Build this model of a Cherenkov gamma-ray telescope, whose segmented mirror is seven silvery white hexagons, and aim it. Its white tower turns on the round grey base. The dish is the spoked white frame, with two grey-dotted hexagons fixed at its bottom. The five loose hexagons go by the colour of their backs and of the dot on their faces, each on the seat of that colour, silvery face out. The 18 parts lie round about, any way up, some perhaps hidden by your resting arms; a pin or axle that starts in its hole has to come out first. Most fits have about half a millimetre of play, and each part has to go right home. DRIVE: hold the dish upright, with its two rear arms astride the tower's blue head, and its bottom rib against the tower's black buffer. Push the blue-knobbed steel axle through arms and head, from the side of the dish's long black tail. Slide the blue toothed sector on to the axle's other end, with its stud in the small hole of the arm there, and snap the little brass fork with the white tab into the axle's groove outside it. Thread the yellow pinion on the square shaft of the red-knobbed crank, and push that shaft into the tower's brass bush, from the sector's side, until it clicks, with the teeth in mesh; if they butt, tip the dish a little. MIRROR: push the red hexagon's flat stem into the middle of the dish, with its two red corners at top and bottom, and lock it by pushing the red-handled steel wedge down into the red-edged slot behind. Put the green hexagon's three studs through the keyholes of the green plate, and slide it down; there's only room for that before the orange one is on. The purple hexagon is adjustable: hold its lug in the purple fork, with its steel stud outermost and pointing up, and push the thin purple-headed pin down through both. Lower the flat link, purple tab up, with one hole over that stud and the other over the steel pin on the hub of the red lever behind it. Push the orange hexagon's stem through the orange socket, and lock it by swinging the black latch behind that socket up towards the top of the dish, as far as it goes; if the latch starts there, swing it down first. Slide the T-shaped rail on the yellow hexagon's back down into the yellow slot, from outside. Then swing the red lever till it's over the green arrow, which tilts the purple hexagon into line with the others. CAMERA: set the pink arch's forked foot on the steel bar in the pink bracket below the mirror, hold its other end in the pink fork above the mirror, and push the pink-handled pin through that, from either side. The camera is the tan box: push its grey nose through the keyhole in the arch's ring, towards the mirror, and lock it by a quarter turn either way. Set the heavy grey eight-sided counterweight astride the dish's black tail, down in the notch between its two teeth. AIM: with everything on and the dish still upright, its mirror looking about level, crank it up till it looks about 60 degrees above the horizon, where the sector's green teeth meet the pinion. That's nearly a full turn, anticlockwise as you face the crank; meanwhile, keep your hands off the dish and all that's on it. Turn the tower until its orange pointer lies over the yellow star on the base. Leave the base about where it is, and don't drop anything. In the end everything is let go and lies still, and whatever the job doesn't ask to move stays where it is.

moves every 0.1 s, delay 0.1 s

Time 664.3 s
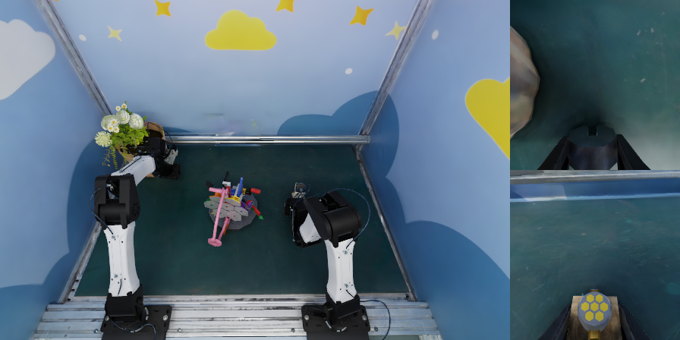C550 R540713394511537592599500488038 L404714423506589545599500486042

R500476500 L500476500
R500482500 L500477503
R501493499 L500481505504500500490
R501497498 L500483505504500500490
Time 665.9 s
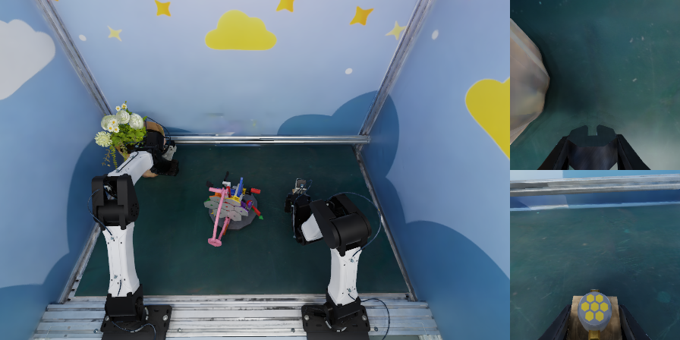C550 R540707394510537592599501488038 L404708423506589545599500486042

L500502500
L500503500
L500502500
L500503500
L500503499
L500503499
L500503499
R500507492490499499490 L508495493
R500514485480498498490 L515487488498499500490
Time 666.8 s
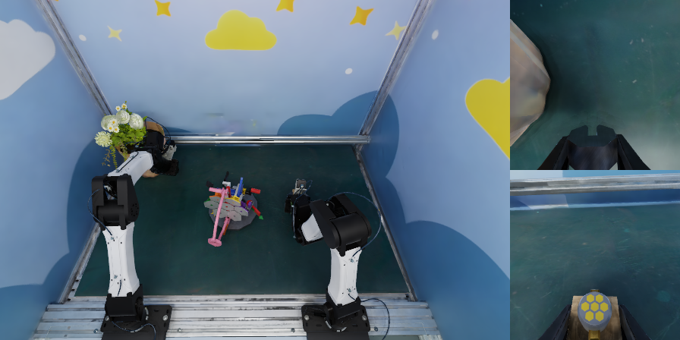C550 R540708394511538592599500488038 L404708424506589545599500486042

R499514472467496497490 L529475480
R498514464458495497490 L538464474497500500490
R495507461452494498490 L544461470497501500490
R495505457449494498490 L545463469496501500490
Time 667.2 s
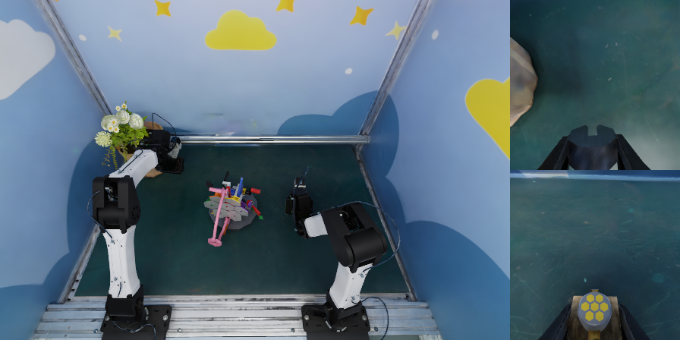C550 R539707389508558581600495493038 L414699420507588546599500485042

R496507452446494498490 L543471468495500501490
R498508447444494497490 L542476468494500501490
R499510444444494497490 L543477471495499502490
R499515443443494497490 L544473474496499502490
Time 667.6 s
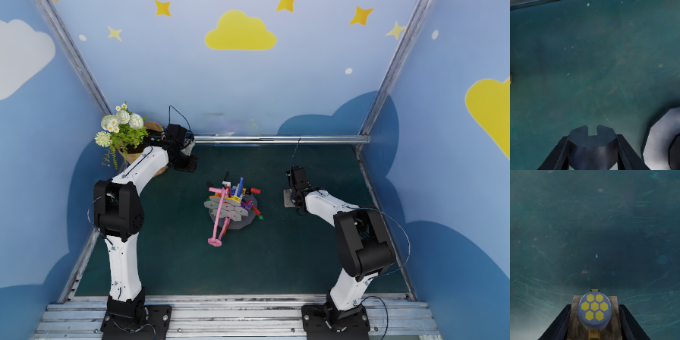C550 R535701385504585552600494502038 L431689413509589545598500481042

R500521442442493496490 L546471478
R499519445444493496490 L546472479499498501490
R499516451450493497490 L548480481499498501490
R499512456455494498490 L549490482498498502490
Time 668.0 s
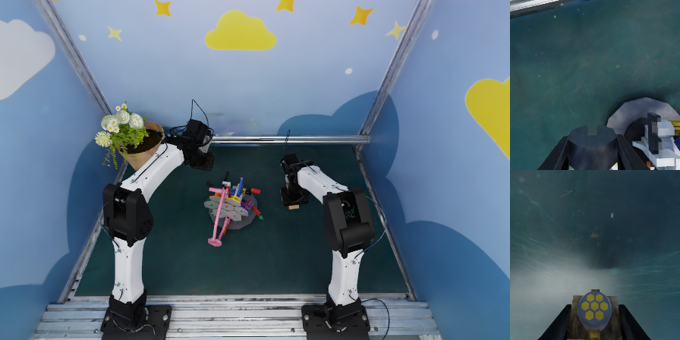C550 R533705378505599510599494511038 L450678407511588546597499478042

R500509460461495498490 L541501487498498503490
R501507465466496498490 L532514492496498503490
R502505470473497499490 L515529494494497505490
R502503474478498499490 L505533497493497506490
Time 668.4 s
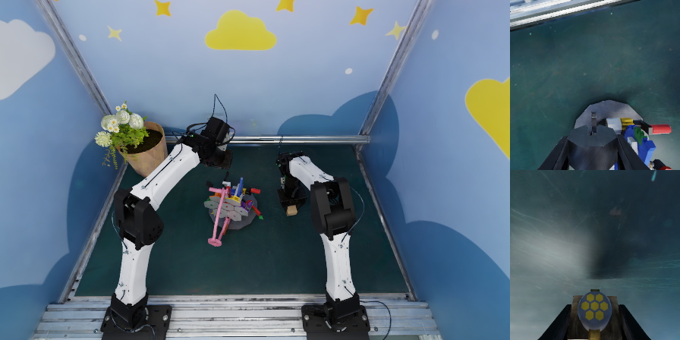C550 R531710374506598482598497517038 L468671402516585550597497474042

R502506478484499499490 L496527500494496506490
R502510483488500499490 L493523501495497505490
R502512484490500500490 L492520502496497505490
R502514484490500500490 L492518502496498504490
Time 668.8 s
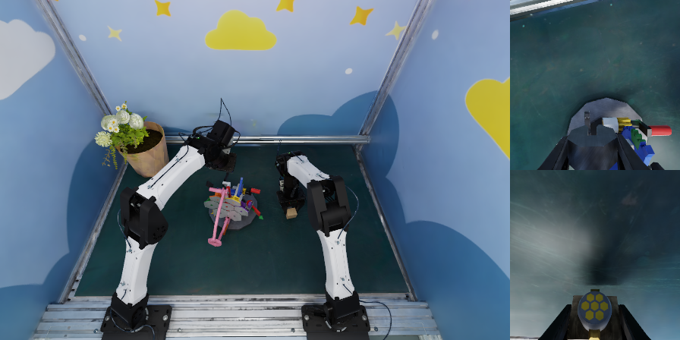C550 R531712372507597475598498519038 L469674402514587548597498476042

R503515483490500499490 L493518501496498505490
R503515483490500499490 L493518502496498504490
R503512484490500499490 L494516501496499504490
R503510484490500499490 L495511500497499503490
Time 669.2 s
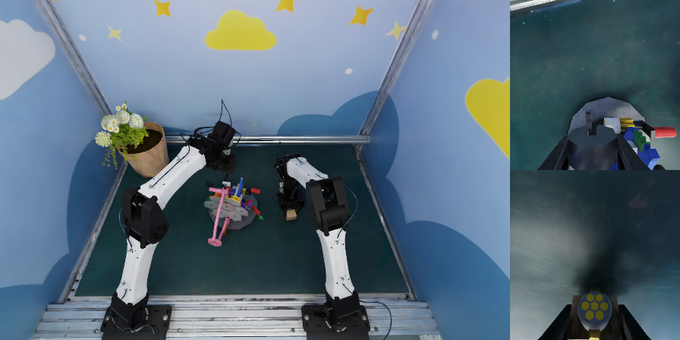C550 R531715372507596474598498519038 L469676402512588547597499477042

R503507484491500499490 L497504500
R503506484491500499490 L498498500
R503505484491500499490 L499497501
R503504485491500499490
